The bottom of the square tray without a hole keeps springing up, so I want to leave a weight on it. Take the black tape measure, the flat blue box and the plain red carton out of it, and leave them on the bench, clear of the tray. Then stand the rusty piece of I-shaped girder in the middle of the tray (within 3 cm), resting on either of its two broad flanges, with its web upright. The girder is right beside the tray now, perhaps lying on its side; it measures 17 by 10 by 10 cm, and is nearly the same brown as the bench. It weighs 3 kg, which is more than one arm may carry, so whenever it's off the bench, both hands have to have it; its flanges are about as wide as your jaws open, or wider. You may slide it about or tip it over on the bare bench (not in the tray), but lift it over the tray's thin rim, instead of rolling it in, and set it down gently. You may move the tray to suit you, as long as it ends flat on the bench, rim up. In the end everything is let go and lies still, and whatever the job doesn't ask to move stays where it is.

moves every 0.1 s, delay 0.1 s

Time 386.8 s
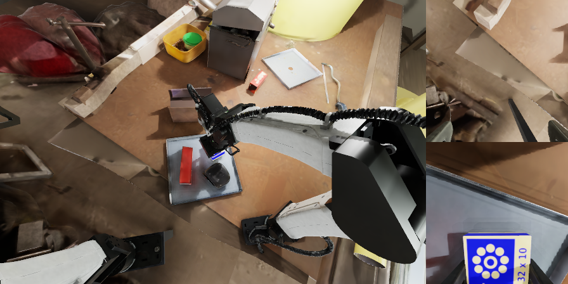C564 R512633309488597521586499551052 L401571290497591542599497514092

R538468515 L536511500501500503500
R540473516 L538513500
R538477516502497502490 L535512500502498503500
R537482515501496502490 L533513500502497503500
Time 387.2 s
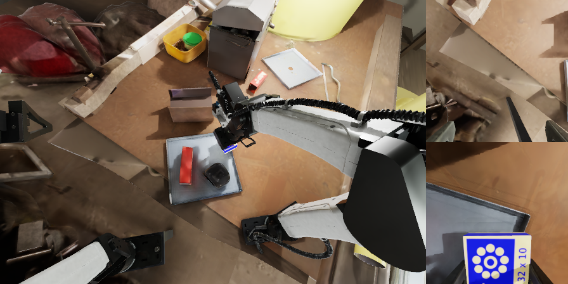C564 R526629315490597521588499547052 L415578290499592540599497510089

R524483510502495502490 L521506501503497503500
R523483511502495503490 L521507501502496502493
R526483514502495503490 L523509502502496502493
R533484517502496503490 L532515501502498502500
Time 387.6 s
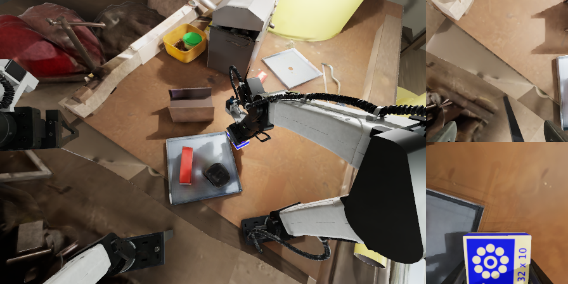C564 R536629319489597520587500549052 L424583290499592539600498508083

R526485514502497502490 L523509500502497502500
R524489512501496502490 L521507501503496502500
R526493511500496502490 L523509503503495502500
R533494514499497502490 L531515501502497502500
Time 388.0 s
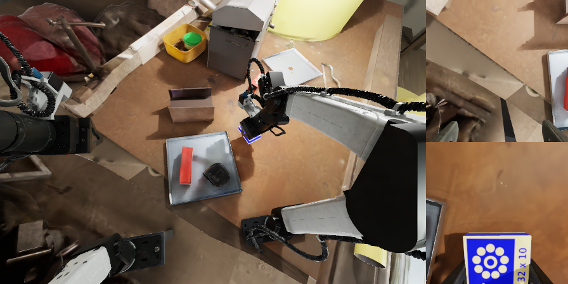C564 R547627324488597523587499549052 L434588290500593538600498506083

R526493511 L522509500503496501500
R522494511500496502490 L520508502503495502494
R521497510500496502490 L523509503504494502494
R526499512499496503490 L532515502503496502500
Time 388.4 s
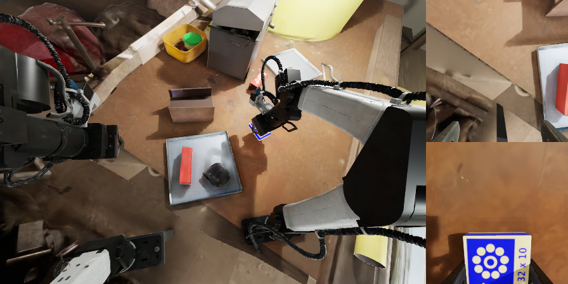C564 R557628328488597523587499549052 L445594290500593536600498504077

R525505511500498502490 L533517502503496501500
R516508509500497502490 L531515503503494501500
R508511507501497502490 L531515505504494501500
R504510508502497502490 L532516506503494501494
